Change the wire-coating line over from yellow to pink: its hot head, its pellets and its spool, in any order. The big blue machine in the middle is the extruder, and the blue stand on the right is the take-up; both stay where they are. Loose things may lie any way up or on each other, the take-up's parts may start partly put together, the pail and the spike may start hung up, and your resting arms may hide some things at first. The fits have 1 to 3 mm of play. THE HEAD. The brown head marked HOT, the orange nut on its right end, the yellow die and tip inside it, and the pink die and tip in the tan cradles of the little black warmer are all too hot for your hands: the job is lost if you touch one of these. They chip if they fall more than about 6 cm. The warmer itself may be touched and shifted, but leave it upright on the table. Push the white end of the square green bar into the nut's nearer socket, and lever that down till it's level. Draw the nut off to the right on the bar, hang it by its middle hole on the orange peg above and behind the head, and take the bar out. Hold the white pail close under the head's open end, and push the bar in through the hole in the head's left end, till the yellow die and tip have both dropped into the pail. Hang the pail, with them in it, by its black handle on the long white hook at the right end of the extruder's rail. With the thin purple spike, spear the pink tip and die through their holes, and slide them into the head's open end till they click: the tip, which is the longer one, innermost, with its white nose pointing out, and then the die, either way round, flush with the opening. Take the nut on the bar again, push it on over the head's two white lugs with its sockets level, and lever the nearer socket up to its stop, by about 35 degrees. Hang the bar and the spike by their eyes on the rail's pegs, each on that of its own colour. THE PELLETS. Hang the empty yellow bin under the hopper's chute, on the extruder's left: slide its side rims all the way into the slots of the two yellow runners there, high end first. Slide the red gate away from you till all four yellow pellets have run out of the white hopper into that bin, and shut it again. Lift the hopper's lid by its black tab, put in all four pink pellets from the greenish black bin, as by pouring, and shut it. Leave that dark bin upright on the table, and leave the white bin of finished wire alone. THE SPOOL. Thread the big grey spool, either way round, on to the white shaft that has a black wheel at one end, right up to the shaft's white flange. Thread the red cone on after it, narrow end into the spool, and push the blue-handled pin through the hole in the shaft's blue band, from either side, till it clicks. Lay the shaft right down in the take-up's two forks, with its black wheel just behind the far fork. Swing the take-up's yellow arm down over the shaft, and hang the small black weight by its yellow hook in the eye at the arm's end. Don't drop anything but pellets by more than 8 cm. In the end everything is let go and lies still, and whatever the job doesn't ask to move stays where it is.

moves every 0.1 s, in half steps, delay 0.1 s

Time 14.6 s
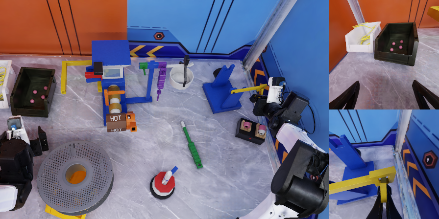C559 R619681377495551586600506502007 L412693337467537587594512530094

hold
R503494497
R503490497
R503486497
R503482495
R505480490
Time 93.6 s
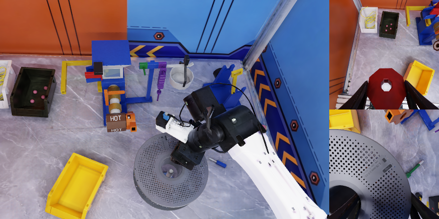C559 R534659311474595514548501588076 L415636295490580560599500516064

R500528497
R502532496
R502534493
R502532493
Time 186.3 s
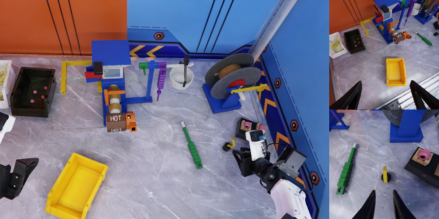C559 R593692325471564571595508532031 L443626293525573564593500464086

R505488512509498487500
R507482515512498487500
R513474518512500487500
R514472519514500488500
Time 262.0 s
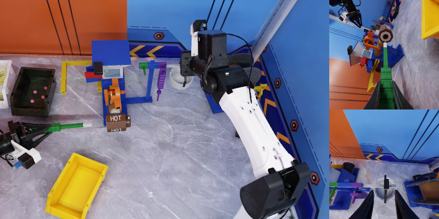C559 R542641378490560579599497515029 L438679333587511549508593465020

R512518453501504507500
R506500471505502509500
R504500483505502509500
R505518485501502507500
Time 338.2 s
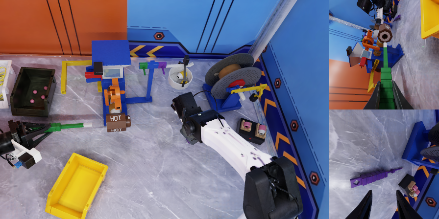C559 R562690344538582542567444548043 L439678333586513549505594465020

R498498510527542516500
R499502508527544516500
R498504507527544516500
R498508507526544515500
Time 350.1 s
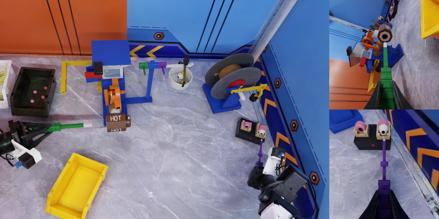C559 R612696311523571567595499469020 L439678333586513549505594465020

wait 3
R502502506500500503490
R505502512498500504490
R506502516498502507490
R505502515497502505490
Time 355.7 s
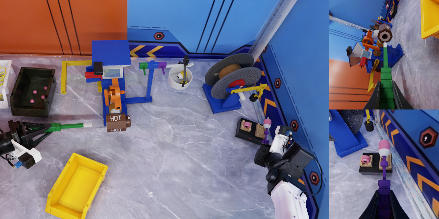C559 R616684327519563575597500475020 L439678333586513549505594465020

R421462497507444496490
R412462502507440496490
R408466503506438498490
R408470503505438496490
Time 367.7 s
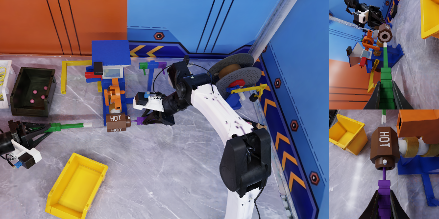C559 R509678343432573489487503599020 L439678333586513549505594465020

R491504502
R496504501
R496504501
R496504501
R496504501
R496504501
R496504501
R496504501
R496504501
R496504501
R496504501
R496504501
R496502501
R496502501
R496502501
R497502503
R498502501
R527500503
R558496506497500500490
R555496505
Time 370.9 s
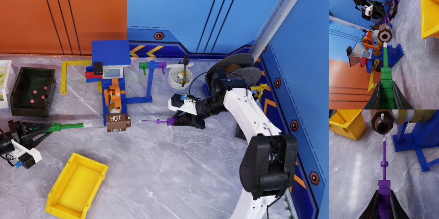C559 R537679341430571500502502600020 L439678333586513549505594465020

R566488485509554495490
R570496489508556493490
R573500490508556493490
R573500490508558493490
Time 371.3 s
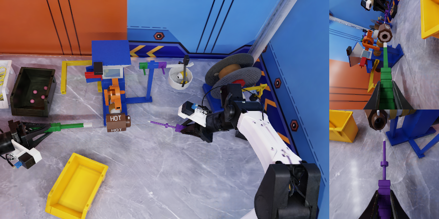C559 R544679336431570517526502597020 L439678333586513549505594465020

R575500488508558493490
R573500490508558493490
R575500488508560493490
R575502488506560492490
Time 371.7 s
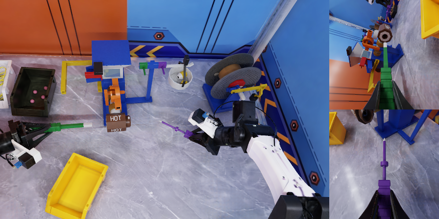C559 R551680330437570534549501587020 L439678333586513549505594465020

R577502489506560492490
R579502490506560492490
R580504489506562495490
R580506489506562495490
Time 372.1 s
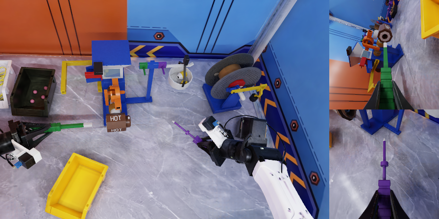C559 R559682325447570548569502573020 L439678333586513549505594465020

R580506489505562493490
R582506490506562492490
R583506489506562492490
R585506488505562493490
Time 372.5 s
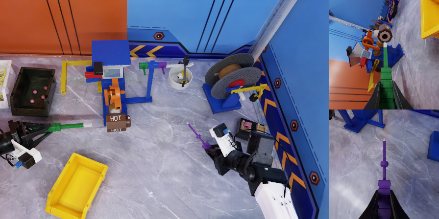C559 R566684321460570560585502553020 L439678333586513549505594465020

R586506486505562493490
R586504486505562493490
R586506484505564493490
R586508484505564493490
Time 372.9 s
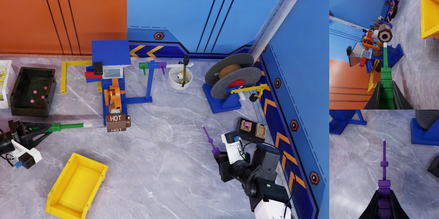C559 R574686317475570567595504531020 L439678333586513549505594465020

R586510484505564493490
R589510484503564492490
R590510488503564492490
R593508491503564492490
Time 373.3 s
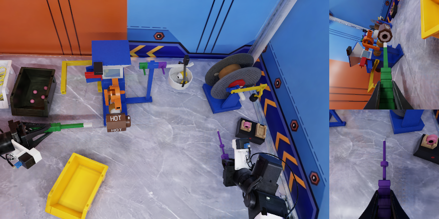C559 R582689313492571570600505507020 L439678333586513549505594465020

R591518492501564492490
R588520492498562491490
R575512495499550490490
R570502511504542489490
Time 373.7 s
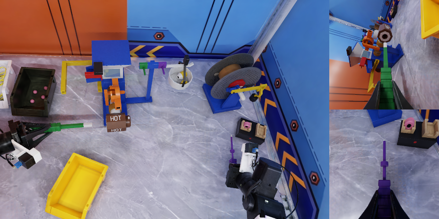C559 R589694311506574567598507484020 L439678333586513549505594465020

R565494520505536488490
R562492526507532486490
R556484528509526487490
R550476531513520484490
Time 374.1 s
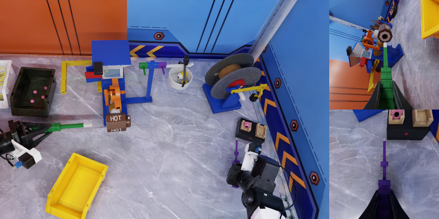C559 R593699312511578561596507474020 L439678333586513549505594465020

R547468536515516484490
R544468536514514483490
R544466536513514484490
R544460536515512484490
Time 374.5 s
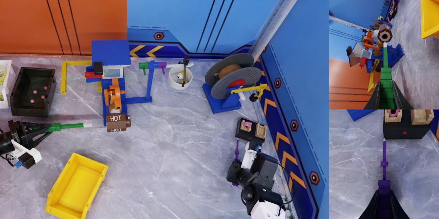C559 R594700314512579560596506472020 L439678333586513549505594465020

R542456533515512484490
R540456528517512483490
R539458524515512484490
R540460521515512484490
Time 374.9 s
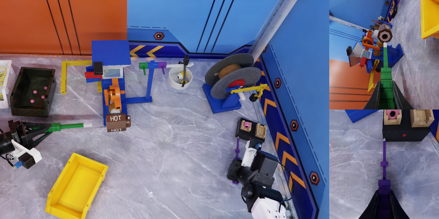C559 R595700316512578561596506472020 L439678333586513549505594465020

R538460520514512485490
R533464517512510487490
R526472512509508489490
R515484505505506493490
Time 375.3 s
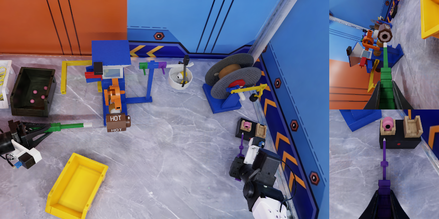C559 R598696318518574565595503469020 L439678333586513549505594465020

R508496501
R502500499
hold
hold
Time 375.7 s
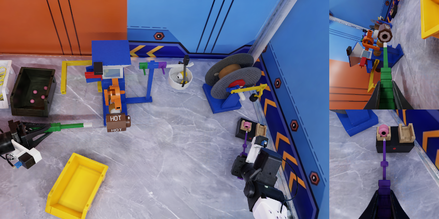C559 R599695318521573565595502468020 L439678333586513549505594465020

hold
R495518494496498501490
R492532488494498502490
R492536488493498504490
R492538491491498502490
R493540492491498502490
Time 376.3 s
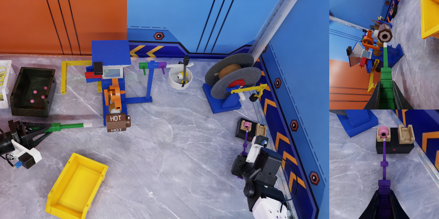C559 R599695319521573565595502468020 L439678333586513549505594465020

R496528501496498501490
R498516507500500500490
R499506511502500499490
R502498517504500499490
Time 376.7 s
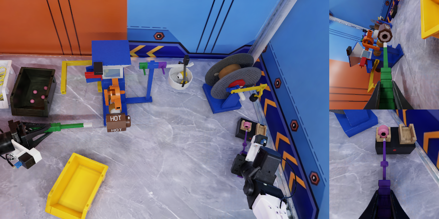C559 R600696321521572566595502468020 L439678333586513549505594465020

R500500513
R498500510
R498500507
R497502505
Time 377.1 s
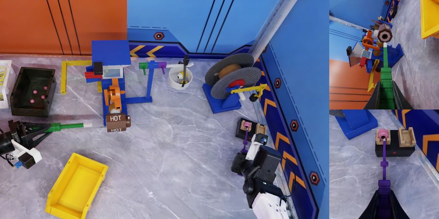C559 R600696322522571567595501468020 L439678333586513549505594465020

R495504504
R497504503
R497504503
hold
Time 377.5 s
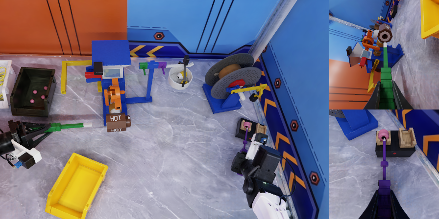C559 R600696322521571567595502468020 L439678333586513549505594465020

hold
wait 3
R495514488496500501490
R494526481493500501490
R492534475490500504490
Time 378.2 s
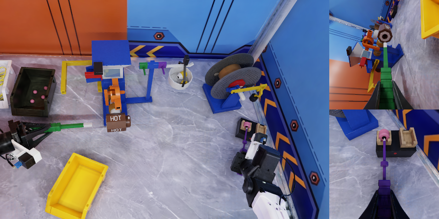C559 R600696322521571567595502468020 L439678333586513549505594465020

R493536474490500504490
R493534474490500504490
R493532477491500502490
R497520484494500502490
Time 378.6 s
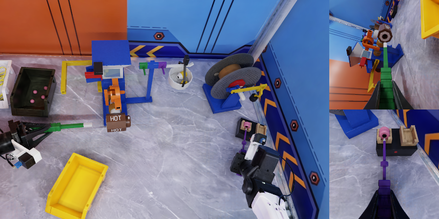C559 R600697322521572566595502468020 L439678333586513549505594465020

R499512490497500500490
R500502497
R503494503502500499490
R503494503
R503496503
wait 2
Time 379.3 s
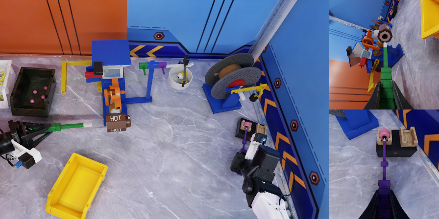C559 R600696322521572567595502468020 L439678333586513549505594465020

hold
R504500502
R504500505
R505500506
R505500509
R508498512
R507498515
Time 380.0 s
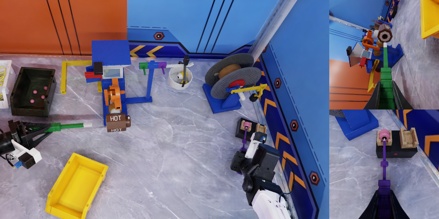C559 R600697324521572566595502468020 L439678333586513549505594465020

R508498512
R508498512
R508500512
R508500512
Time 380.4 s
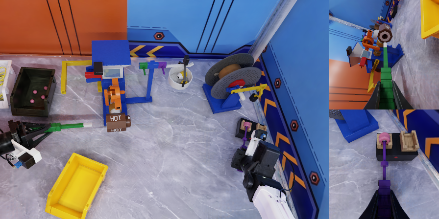C559 R601697326521572566595502468020 L439678333586513549505594465020

R507498515
R507498515
R506498513
R508500512
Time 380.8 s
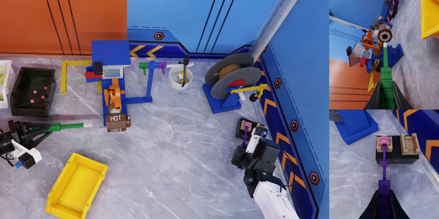C559 R602696329521572567595502468020 L439678333586513549505594465020

R509500513
R508500512
R505500509
R503500503
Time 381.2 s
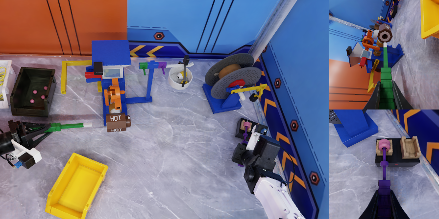C559 R602696330521572567595502468020 L439678333586513549505594465020

hold
hold
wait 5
R500474494504500499490
R498446491510500496490
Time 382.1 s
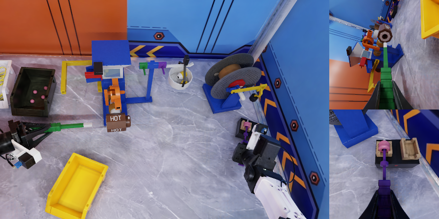C559 R603696331521571567595501468020 L439678333586513549505594465020

R476432497513486497490
R456430504513472497490
R440450507507460496490
R427468505500452497490
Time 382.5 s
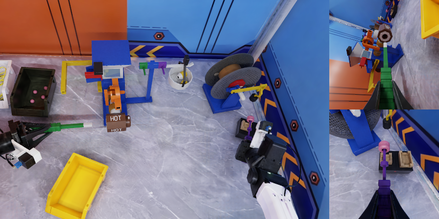C559 R599685332517564575598500478020 L439678333586513549505594465020

R422476504500448497490
R423474506500446497490
R423478506499444498490
R422484507496444498490
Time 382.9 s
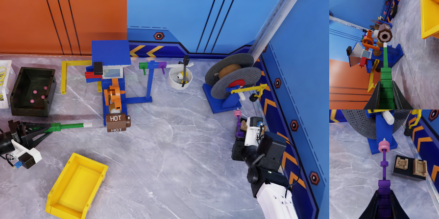C559 R592682333503564577600498498020 L439678333586513549505594465020

R419492507493444498490
R416502504489442499490
R418504500490444501490
R419498498492444499490
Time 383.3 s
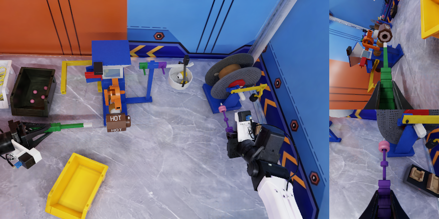C559 R582680336485566574597495523020 L439678333586513549505594465020

R418494497494444500490
R418490497494442500490
R419492496493444501490
R421494494491444502490
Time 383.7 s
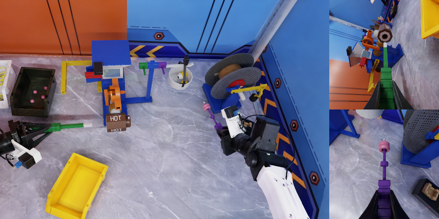C559 R573678339470567568588492547020 L439678333586513549505594465020

R421496492490444501490
R423500487489442502490
R423500485487442503490
R423502482487444503490
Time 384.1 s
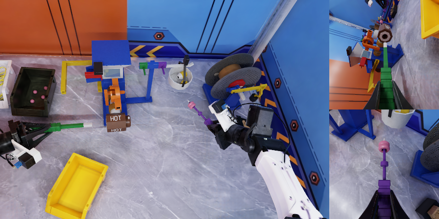C559 R564676342457570557574491567020 L439678333586513549505594465020

R424502479485444505490
R424502476485444505490
R427502476484444506490
R427504473483444504490
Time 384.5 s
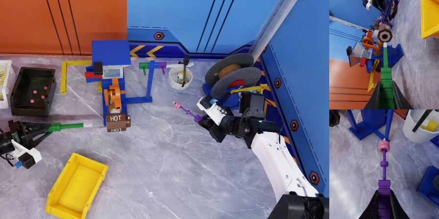C559 R556675345446572544555490583020 L439678333586513549505594465020

R427504471481442506490
R429504467480442507490
R435506464477444507490
R439506460475444508490
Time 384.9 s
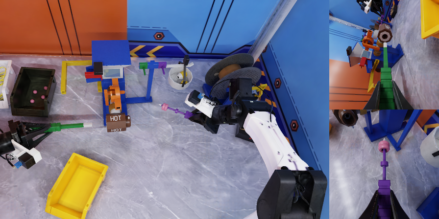C559 R548675348439574528531490594020 L439678333586513549505594465020

R443508459474446509490
R448508455472446511490
R455510454471446509490
R461510455469446511490
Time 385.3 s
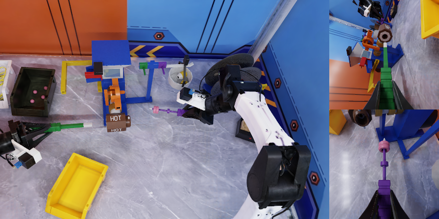C559 R542677352436576509504492600020 L439678333586513549505594465020

R455508451471456512490
R452506444471468512490
R452500436471478512490
R455494441474486512490
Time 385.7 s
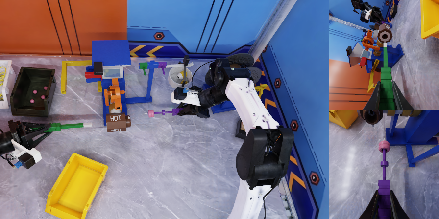C559 R537679352436577498488493599020 L439678333586513549505594465020

R461492449475492511490
R464496452475496511490
R464496455475498511490
R463496458477500510490
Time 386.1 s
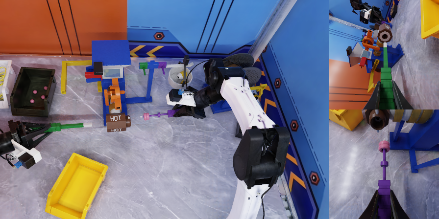C559 R535679352436576496485492599020 L439678333586513549505594465020

R463496458477502510490
R469496458474502509490
R478498456474502509490
R482498455474502509490
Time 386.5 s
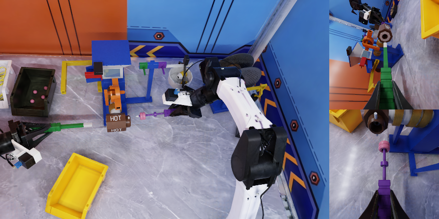C559 R532679352435576497485492599020 L439678333586513549505594465020

R485498455474502509490
R485498455474500509490
R485498452474500509490
R486500454475500508490
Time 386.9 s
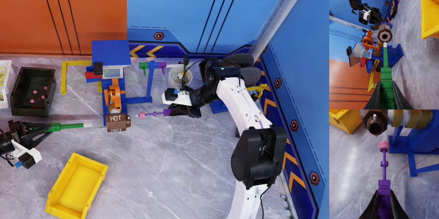C559 R531678351434575496486493599020 L439678333586513549505594465020

R490502461478500506490
R495498473486500502490
R500494484493500501490
R502496493
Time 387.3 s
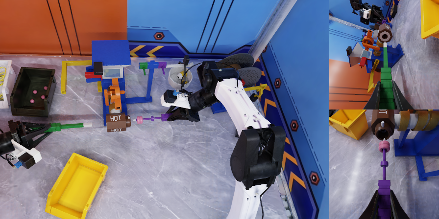C559 R530679347432572489486502599020 L439678333586513549505594465020

R502498496
hold
hold
R501496502
